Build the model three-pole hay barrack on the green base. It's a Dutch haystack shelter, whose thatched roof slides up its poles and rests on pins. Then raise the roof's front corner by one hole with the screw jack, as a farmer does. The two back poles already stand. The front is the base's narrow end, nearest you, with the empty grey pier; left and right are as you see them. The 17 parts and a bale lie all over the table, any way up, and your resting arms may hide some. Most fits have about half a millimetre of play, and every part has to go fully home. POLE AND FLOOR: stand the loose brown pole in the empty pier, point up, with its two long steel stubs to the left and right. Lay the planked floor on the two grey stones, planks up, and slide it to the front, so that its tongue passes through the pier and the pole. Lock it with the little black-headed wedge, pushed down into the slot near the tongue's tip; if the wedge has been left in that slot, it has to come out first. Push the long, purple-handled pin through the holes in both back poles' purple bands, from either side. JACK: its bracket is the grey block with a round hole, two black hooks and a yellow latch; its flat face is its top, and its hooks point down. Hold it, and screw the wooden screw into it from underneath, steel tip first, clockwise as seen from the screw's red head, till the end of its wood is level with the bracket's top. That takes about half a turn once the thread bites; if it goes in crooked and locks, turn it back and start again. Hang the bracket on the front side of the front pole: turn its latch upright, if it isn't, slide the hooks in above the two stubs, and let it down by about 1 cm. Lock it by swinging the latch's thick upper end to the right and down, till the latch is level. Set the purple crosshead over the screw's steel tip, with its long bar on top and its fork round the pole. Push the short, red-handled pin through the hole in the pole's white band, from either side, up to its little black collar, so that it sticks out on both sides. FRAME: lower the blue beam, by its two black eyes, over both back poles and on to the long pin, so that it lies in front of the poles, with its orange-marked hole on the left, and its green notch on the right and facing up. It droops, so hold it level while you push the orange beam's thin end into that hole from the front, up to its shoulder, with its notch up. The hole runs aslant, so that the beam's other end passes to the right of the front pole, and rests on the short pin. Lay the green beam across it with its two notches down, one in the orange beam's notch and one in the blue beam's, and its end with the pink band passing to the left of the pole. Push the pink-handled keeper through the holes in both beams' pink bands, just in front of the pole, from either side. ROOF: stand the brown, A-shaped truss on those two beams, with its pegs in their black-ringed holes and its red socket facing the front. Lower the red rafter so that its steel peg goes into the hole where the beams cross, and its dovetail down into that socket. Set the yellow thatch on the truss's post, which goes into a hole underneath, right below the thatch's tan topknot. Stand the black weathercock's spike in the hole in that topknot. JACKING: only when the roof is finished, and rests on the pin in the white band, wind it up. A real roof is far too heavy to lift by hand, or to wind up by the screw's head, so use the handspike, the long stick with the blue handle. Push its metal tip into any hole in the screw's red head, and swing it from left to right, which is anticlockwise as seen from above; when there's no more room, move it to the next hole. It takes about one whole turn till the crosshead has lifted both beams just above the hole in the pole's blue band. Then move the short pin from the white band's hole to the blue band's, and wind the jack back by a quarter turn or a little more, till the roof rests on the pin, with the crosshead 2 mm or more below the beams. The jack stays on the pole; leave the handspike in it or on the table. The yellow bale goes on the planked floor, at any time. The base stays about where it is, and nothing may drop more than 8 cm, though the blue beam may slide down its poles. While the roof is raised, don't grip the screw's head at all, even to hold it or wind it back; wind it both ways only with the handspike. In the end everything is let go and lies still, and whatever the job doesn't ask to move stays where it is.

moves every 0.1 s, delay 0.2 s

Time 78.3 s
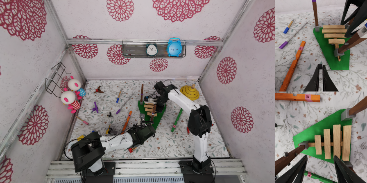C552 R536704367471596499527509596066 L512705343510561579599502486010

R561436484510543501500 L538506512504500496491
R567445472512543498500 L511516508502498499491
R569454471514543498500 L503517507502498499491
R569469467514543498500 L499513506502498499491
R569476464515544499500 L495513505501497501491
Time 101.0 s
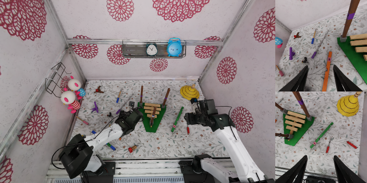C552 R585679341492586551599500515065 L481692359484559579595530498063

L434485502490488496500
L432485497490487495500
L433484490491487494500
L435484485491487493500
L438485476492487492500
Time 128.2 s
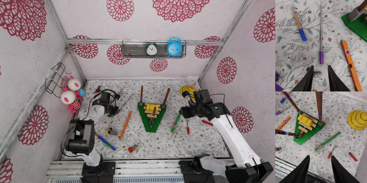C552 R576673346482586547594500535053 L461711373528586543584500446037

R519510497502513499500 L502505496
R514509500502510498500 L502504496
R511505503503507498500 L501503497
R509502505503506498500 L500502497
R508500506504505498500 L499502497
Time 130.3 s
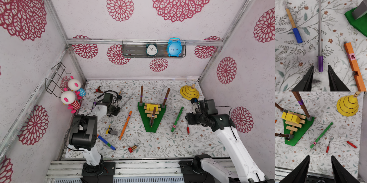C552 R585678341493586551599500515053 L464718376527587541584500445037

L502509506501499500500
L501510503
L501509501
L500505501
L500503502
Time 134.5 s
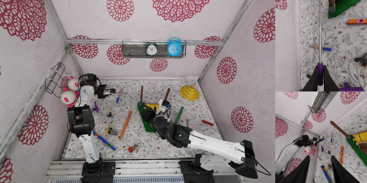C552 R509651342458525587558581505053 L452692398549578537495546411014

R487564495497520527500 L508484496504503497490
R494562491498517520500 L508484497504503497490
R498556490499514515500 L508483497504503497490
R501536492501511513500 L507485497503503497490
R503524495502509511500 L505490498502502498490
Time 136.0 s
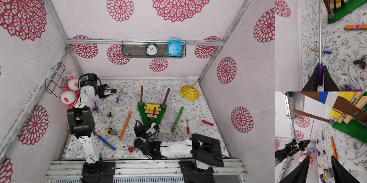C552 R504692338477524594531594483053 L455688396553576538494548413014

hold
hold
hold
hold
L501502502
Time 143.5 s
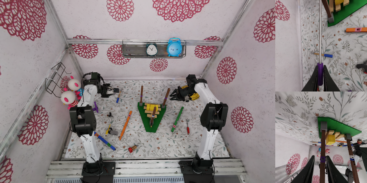C552 R565692390432573508492503400029 L460689398554576536490548413014

R497500496496501503500
R497500496496501503500
R497499496496501503500
R497499497497501503500
R498499498498501502500
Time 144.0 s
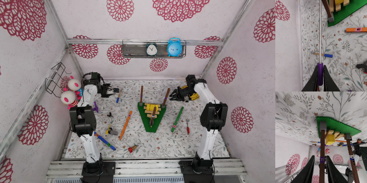C552 R565692389432573507492501400029 L460689398554576536490548413014

hold
hold
hold
hold
R492508503501501500500
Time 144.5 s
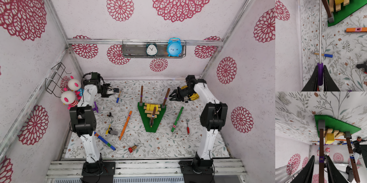C552 R564692389430571506491499400029 L460689398554576536490548413014

R483515507503501500500
R480516508504501500500
R482510511505501499500
R488506512506501499500
R491505511505501499500
R493508505503500499500
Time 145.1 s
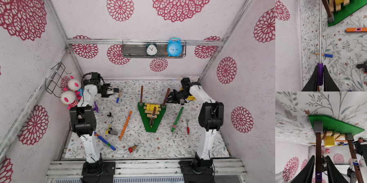C552 R558699388430571504491496401029 L460689398554576536490548413014

R493509502
R496507502
R498503504
R500498507504500499500
R501497506503500499500
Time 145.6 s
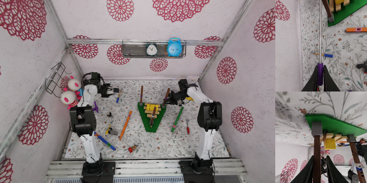C552 R554702387430571503491495401029 L460689398554576536490548413014

R501497505503500499500
R501497505503500498500
R501497505503500499500
R501497505503500499500
R501497504
R501498504
R501498502
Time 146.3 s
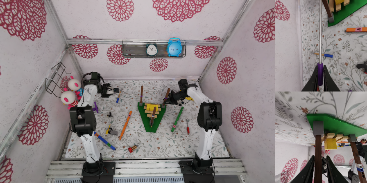C552 R554702388430571504491497400029 L460689398554576536490548413014

R500498501
hold
hold
R500499500500500500470
R500499500500500500470
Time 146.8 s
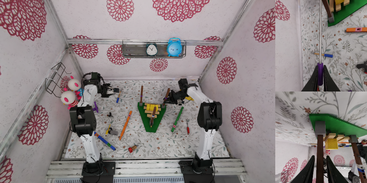C552 R555702389430572505491498400029 L460689398554576536490548413014

R500499499500500500486
R500499500500500500486
R500499500500500500485
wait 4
L500500501500497500490
L499499502501495501490
L505499501501495501490
L512499501501495501490
L518497500502496501490
L524494498502497501490
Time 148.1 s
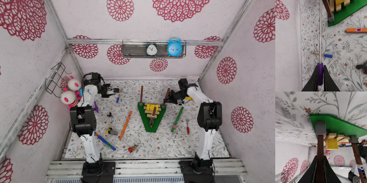C552 R555702389430572505491498400015 L460690398554576536492547412014

L530493497
L536493496
R498499499 L542493494501501496490
R496499499 L547492492500502495490
R495499498 L552492489500503494490
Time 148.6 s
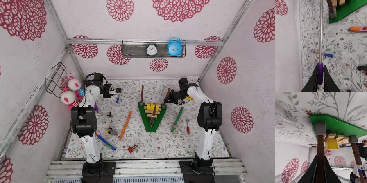C552 R556702389432573506489498401015 L461690399547579540494548412015

R494499498 L557492488499504492490
R492499497500498502490 L561491486499505491490
R491500496500497502490 L567491484499506489490
R491499496500497502490 L572490482498507488490
R490499496500497503490 L578489481498509486490
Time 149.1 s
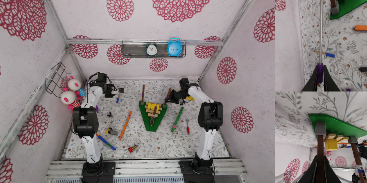C552 R557702390433574507488498401015 L463691401539581543495549413015

R489499496500497503490 L584489479497511484490
R488499496500496503490 L589489477497512483490
R486499495500496503490 L593489474496514481490
R484499495500495504490 L597489472496515480490
R482499495500495504490 L598489468495518479490
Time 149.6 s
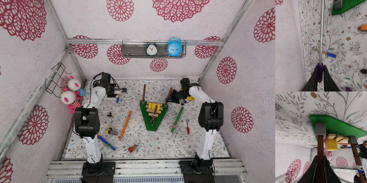C552 R559702390434574508486498401015 L465691402531583547497550414015

R480499494500495505490 L600489466494520478490
R479499494500494505490 L598489465494521477490
R478499494500494505490 L597489465494521476490
R478499494500494505490 L597488464494522475490
R478499494500494505490 L597488464494522475490
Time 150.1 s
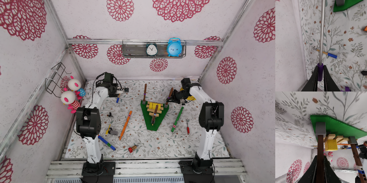C552 R561702390435575508485498401015 L467692403527583549498551414015

R478499494500494505490 L597488464494522475490
R478499494500494505490 L597488464494522475490
R478499494500494505490 L597488464494522475490
R478499494500494505490 L597488464494522475490
R478499494500494505490 L597488464494522475490
R478499494500494506490 L597488464494522475490
R478499494500494505490 L597488464494522475490
R478499494500494505490 L597488464494522475490
R478499494500494505490 L597488464494522475490
R478499494500494505490 L500500500500500500490
R478499494500494505490
R478499494500494506490 L506500499
R478499494500494506490 L506500499
R478499494500494505490 L506500498499503501507
R478499494500494505490 L505500498498506503500
R478499494500494506490 L506499499498507504500
R478499494500494506490 L506499499498507504500
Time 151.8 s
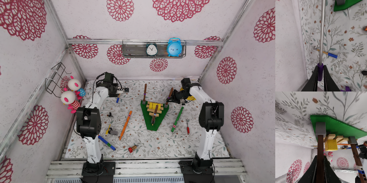C552 R561702390435575509485498401015 L467691403526583549497552414015

R478499494500494505490 L506499499498506504500
R478499494500494505490 L506499499498507504500
R478499494500494505490 L506497503499506503500
R478499494500494506490 L506495506501505502500
R478499494500494506490 L503497504501504502500
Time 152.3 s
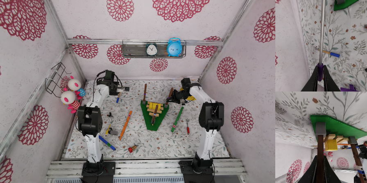C552 R561702390435575509485498401015 L468690406525584548491551415015

R478499494500494506490 L502498502
R478499494500494506490 L502499501
R478499494500494506490 L501499500
R478499494500494506490
R478499494500494506490
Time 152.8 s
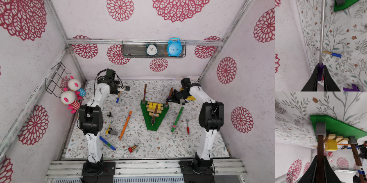C552 R561702390435575509485498401015 L469689407525584547488551415015

R478499494500494506490
R478499494500494506490
R478499494500494506490
R478499494500494506490
R478499494500494506490
R478499494500494506490
R479499494500494506490
R478499494500494506490 L504499500500499499500
R478499494500494506490 L507498501501498499500
R478499494500494506490 L510498500
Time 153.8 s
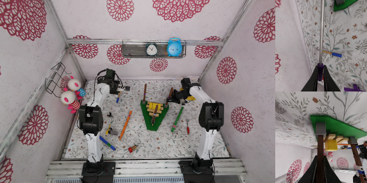C552 R561702390435575509485498401015 L469689407525584547486552415015

R478499494500494506490 L513498499
R478499494500494506490 L516498498501498497500
R479499494500494506490 L519498497500498496500
R478499494500494506490 L522498496500499495500
R478499494500494506490 L525498495500499494500
R478499494500494506490 L528497494500500493500
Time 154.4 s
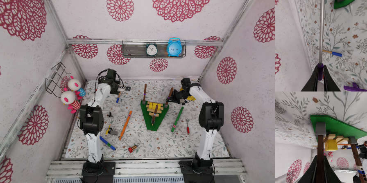C552 R561702390435575509485498401015 L469689407521585548486551415015

R478499494500494506490 L531497493500500493500
R478499494500494506490 L534498491500502492500
R478499494500494506490 L538498489499503491500
R478499494500494506490 L538496489500504491500
R478499494500494506490 L537495489500505490500
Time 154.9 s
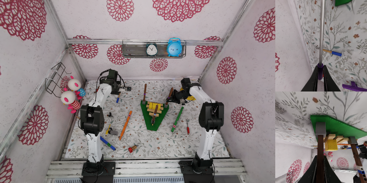C552 R561702390435575509485498401015 L469690407517586549487551415015

R478499494500494506490 L537494489499505490500
R478499494500494506490 L537494489499506489500
R478499494500494506490 L537494489499506489500
R478499494500494506490 L537494489499506489500
R478499494500494506490 L537494489499506489500
R478499494500494506490 L537494489499506489500
R478499494500494506490 L537494489499506489500
R478499494500494506490 L537494489499506489500
R478499494500494506490 L537494489499506489500
R478499494500494506490 L537494489499506489500
R478499494500494506490 L537494489499506489500
R478499494500494506490 L500500500500500500500
R478499494500494506490
R478499494500494506490
R478499494500494506490 L502500499
R478499494500494506490 L502499499500500500509
R478499494500494506490 L501499498500499500500
R478499494500494506490 L501498497
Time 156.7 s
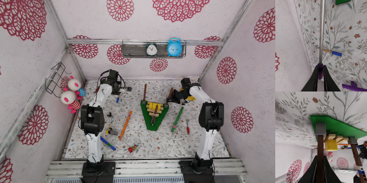C552 R561702390435575509485498401015 L469690407516585549487551415015

R478499494500494506490 L501497496
R478499494500494506490 L501496496500498499500
R478499494500494506490 L502495495
R478499494500494506490 L503495495
R478499494500494506490 L505495494
R478499494500494506490 L507495494500499498500
R478499494500494506490 L509495494500499497500
R478499494500494506490 L510495493500499497500
R478499494500494506490 L512495493500499496500
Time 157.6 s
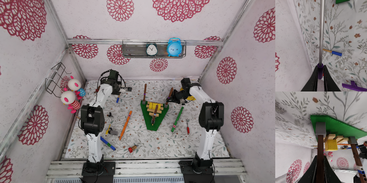C552 R561702390435575509485498401015 L469690407515586550487551415015

R478499494500494506490 L514495493499500496500
R478499494500494506490 L515495492499500495500
R478499494500494506490 L517494492499501495500
R478499494500494506490 L518495492500501495500
R478499494500494506490 L518495492500502495500
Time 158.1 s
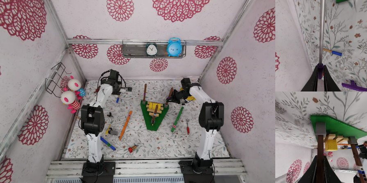C552 R561702390435575509485498401015 L469690407514586550487551415015

R478499494500494506490 L518495492499502495500
R478499494500494506490 L518495492499502495500
R478499494500494506490 L518494492499502495500
R478499494500494506490 L518494492499502495500
R478499494500494506490 L518494492499502494500
R478499494500494506490 L518495492499502494500
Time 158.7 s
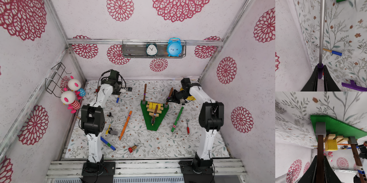C552 R561702390435575509485498401015 L469690407513586550488551415015

R478499494500494506490 L517495492499503494500
R478499494500494506490 L517495492499503495500
R478499494500494506490 L517495492500503495500
R478499494500494506490 L517495492500503495500
R478499494500494506490 L517495492499503495500
R478499494500494506490 L517495493499504494500
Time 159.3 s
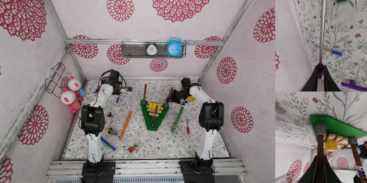C552 R561702390435575509485498401015 L469690407512586550489551415015

R478499494500494506490 L518495493499504494500
R478499494500494506490 L518496493499504494500
R478499494500494506490 L517496493499504494500
R478499494500494506490 L517495493499504494500
R478499494500494506490 L517495491499504495500
R478499494500494506490 L516495489498504495500
R478499494500494506490 L516493490499504495500
R478499494500494506490 L516492491499504495500
R478499494500494506490 L515493491499504495500
R478499494500494506490 L514493492499504495500
R478499494500494506490 L498494495
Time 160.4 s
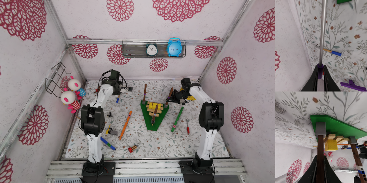C552 R561702390435575509485498401015 L472690406514585550488552415016

R478499494500494506490 L494495496
R478499494500494506490 L494495497
R478499494500494506490 L493495497
R478499494500494506490 L493496497
R478499494500494506490 L489498499
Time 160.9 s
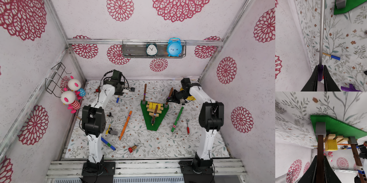C552 R561702390435575509485498401015 L476689405519585549487552415015

R478499494500494506490 L487499501500497502500
R478499494500494506490 L488499502501497502500
R478499494500494506490 L491499502501498502500
R479499494500494506490 L491499502501498502500
R480499493500494506490 L492499503501498502500
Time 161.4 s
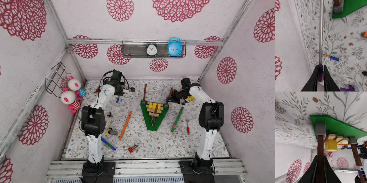C552 R560702390435575509485499401015 L476688404521585548488551415015

R481499493500495506490 L494499503501498502500
R481499493499495506490 L494499503501498502500
R481499493499495506490 L494499503
R481499493499495506490 L494499503
R482499493499495505490 L495499503
R484499493499495505490 L497499503
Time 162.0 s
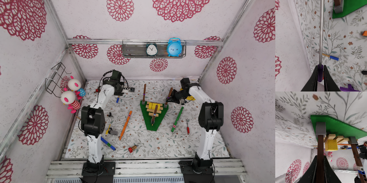C552 R559702390435575508486499401015 L475688404520585548488551415015

R486499494499496505490 L499499503
R488499494499496505490 L501499503
R488499494499496505490 L501499503
R488499494499496505490 L501499503
R488499494499496505490 L502499503
R488499494499496505490 L502499503
R488499494499496505490 L501499503
R488499494499496505490 L501499503
R488499494499496505490 L501499503
R488499494499496505490 L501499502
R488499494499496505490 L501499502
R488499494499496505490 L504499502
R488499494499496505490 L507499501501498499500
R488499494499496505490 L511499500
R488499494499496505490 L514500499
R488499494499496505490 L515500499500498498500
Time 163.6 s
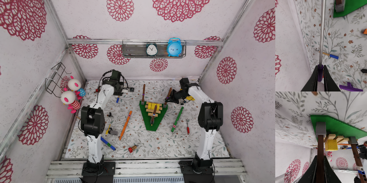C552 R558702390434575508487499401015 L474688404518586548488551415015

R488499494499496505490 L518500498500498497500
R488499494499496505490 L522500497500499496500
R488499494499496505490 L525500496500500495500
R488499494499496505490 L529500494500501494500
R488499494499496505490 L532500493499502493500
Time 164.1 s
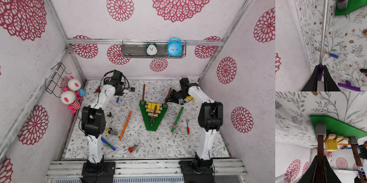C552 R558702390434575508487499401015 L474688404514586549491551414016

R488499494499496505490 L536500492499504493500
R488499494499496505490 L539501491499506492500
R488499494499496505490 L539500491499507492500
R488499494499496505490 L539500491499508491500
R488499494499496505490 L539501491499508491500
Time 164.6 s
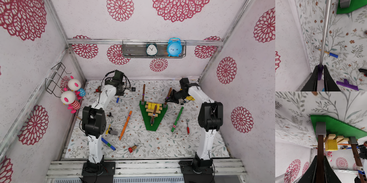C552 R558702390434575508487499401015 L474688404510586550493551414016

R488499494499496505490 L539501491499508491500
R488499494499496505490 L539501491499508491500
R488499494499496505490 L539501491499509491500
R488499494499496505490 L538501491498509490500
R488499494499496505490 L538501492498509490500
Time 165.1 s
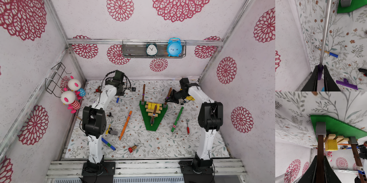C552 R558702390434575508487499401015 L474688404508586551494551414016

R488499494499496505490 L538501492498509490500
R488499494499496505490 L538501492498509490500
R488499494499496505490 L538501491498509490500
R488499494499496505490 L538501491498509490500
R488499494499496505490 L538500492498509490500
R488499494499496505490 L500500500500500500500
R488499494499496505490
R488499494499496505490
R488499494499496505490 L502500500
R488499494499496505490 L505499500501504499500
R488499494499496505490 L507499500501507498500
R488499494499496505490 L508499499501508498500
R488499494499496505490 L508500498501509498500
R488499494499496505490 L508500497501510497500
R488499494499496505490 L509501496501510496500
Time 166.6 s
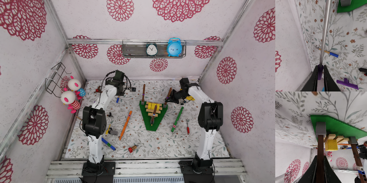C552 R558702390434575508487499401015 L474688404508586551492551415016

R488499494499496505490 L507502495500508496500
R488499494499496505490 L505502493499506496500
R488499494499496505490 L507502492498505496500
R488499494499496505490 L510502492498505496500
R488499494499496505490 L512502492498505496500
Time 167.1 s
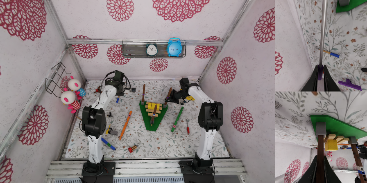C552 R558702390434575508487499401015 L474688404509585551489552415016

R488499494499496505490 L514502491498505496500
R488499494499496505490 L517503491498506496500
R488499494499496505490 L520503490498506496500
R488499494499496505490 L520503490498506496500
R488499494499496505490 L520503490498506496500
R488499494499496505490 L520503490498506496500
R488499494499496505490 L520503490498507495500
R488499494499496505490 L519502491498506495500
R488499494499496505490 L519502491498506495500
R488499494499496505490 L518502492498506495500
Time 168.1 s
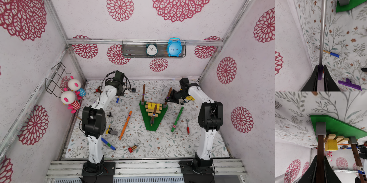C552 R558702390434575508487499401015 L474688404509585552489553416016

R488499494499496505490 L518503492497506495500
R488499494499496505490 L518503492497506495500
R488499494499496505490 L518503492497506495500
R488499494499496505490 L518502492497506496500
R488499494499496505490 L517502492497506496500
R488499494499496505490 L517502493497506496500
R488499494499496505490 L517503492497506496500
R488499494499496505490 L517503493497506496500
R488499494499496505490 L517502493497506496500
R488499494499496505490 L516502492497506496500
R488499494499496505490 L516502493497506496500
R488499494499496505490 L516503493497506496500
